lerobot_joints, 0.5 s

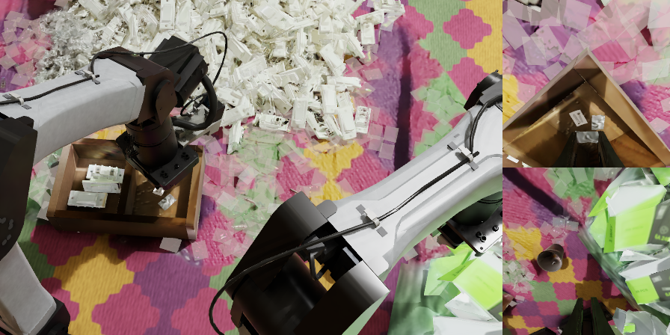R joints -36 99 92 -85 0 -1, 245 -313 182, -2 2 -100, -57 -82 0, 9. L joints -13 96 60 -53 0 15, 281 64 54, 2 -1 -100, -47 -88 0, 21. Camera -86 -175 870, 45 13 -88, 28 -96 0
{"right_j1.pos": -36.3, "right_j2.pos": 98.5, "right_j3.pos": 92.2, "right_j4.pos": -85.0, "right_j5.pos": -0.3, "right_j6.pos": -1.4, "right_grip.pos": 10, "left_j1.pos": -13.3, "left_j2.pos": 96.5, "left_j3.pos": 60.5, "left_j4.pos": -52.6, "left_j5.pos": 0.3, "left_j6.pos": 14.6, "left_grip.pos": 23}

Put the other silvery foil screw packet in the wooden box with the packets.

{"right_j1.pos": -36.3, "right_j2.pos": 98.5, "right_j3.pos": 92.2, "right_j4.pos": -85.0, "right_j5.pos": -0.3, "right_j6.pos": -1.4, "right_grip.pos": 9, "left_j1.pos": -13.4, "left_j2.pos": 99.8, "left_j3.pos": 57.9, "left_j4.pos": -49.0, "left_j5.pos": 0.1, "left_j6.pos": 14.5, "left_grip.pos": 37}
